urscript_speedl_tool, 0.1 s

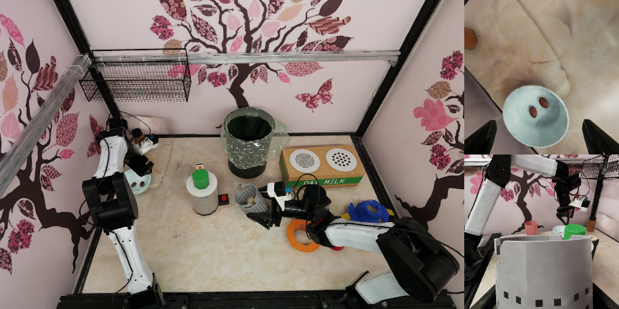R 55 682 379, -99 2 16, 16 1 99, 76. L -369 773 606, 3 95 32, 76 19 -62, 91. Camera 905, -1 76 65, 100 1 0

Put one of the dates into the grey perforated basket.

speedl(in_tool([0.000, 0.000, 0.000, 0.00, 0.00, 0.00]), a=5) # right
rq_move(158) # right
speedl(in_tool([-0.077, -0.044, 0.047, -0.04, -0.25, 0.01]), a=5) # left
rq_move(0) # left
